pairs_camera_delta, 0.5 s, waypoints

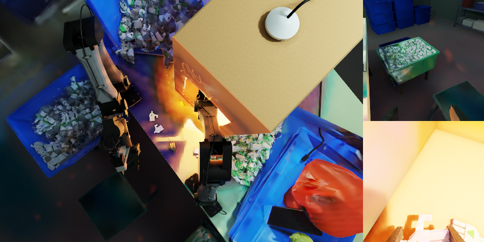R 142 -219 939, 29 -69 66, 94 34 -6, 46. L -191 183 772, 20 97 18, -98 21 -4, 54. Camera 974, 0 -7 -100

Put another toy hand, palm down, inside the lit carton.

R: position x=+4 y=-24 z=+28 rotation rx=-1.6 ry=-0.4 rz=-4.6 grip=-5 | L: position x=-44 y=+19 z=+7 rotation rx=+7.6 ry=+1.1 rz=+6.8 grip=+1
